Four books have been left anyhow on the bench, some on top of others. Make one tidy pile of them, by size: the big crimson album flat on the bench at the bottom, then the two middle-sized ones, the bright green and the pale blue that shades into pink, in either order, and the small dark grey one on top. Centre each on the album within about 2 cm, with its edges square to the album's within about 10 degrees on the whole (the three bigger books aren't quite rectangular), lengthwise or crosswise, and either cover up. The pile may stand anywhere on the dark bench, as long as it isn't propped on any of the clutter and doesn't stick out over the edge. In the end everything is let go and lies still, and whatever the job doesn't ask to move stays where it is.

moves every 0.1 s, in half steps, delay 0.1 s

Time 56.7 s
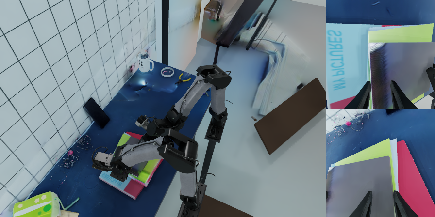C548 R470746418429569513548534581037 L455746385495587549542457580036

R460470436476490523500 L544508555530514484500
R460470436476490523500 L546510554530514484500
R460470436476490523500 L546510554530514484500
R460470436475490521500 L546508554530514482500
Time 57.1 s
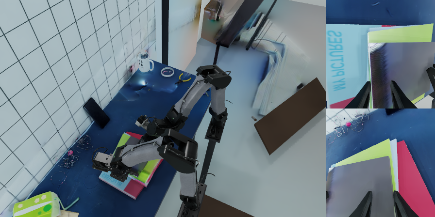C548 R470746418429569513548535581037 L455747385494587549542457580036

R461470435475490521500 L544506555530514482500
R461470435475490521500 L546506554530514482500
R470484455484494516509 L539506542522512484510
R478496473493498511509 L534506531517508488510
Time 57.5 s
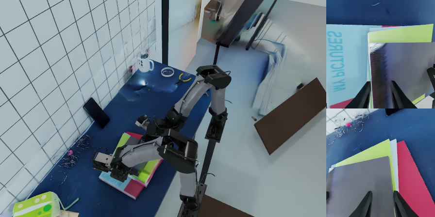C548 R470746418428569513548535580040 L455746385495586550542456580040

R487500494501500504524 L523504518509506491524
R497504516508506497519 L511504503501502496518
R492470513506506500510 L509478503501502497510
R486434509504506505500 L506450504
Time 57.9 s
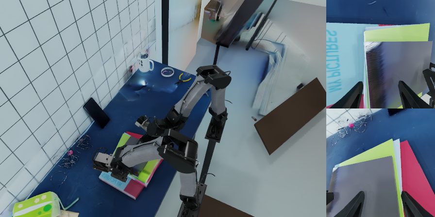C548 R470746417428568512547536580063 L456746386496586551542455579063

R484392509502506506500 L504410507
R484356508501506508500 L504378507
R496350514504506505500 L513370502
R510366524506506500500 L525376494503504495500
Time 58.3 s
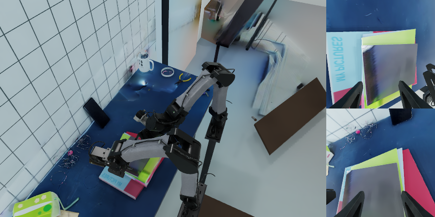C548 R468732416426567511546539580064 L454733386494586552543455579063

R537424540512506492500 L531414479501504491500
R554468549515504487500 L530442465503504489500
R562494553513504487500 L526476451501502491500
R562506553509502491500 L518488447
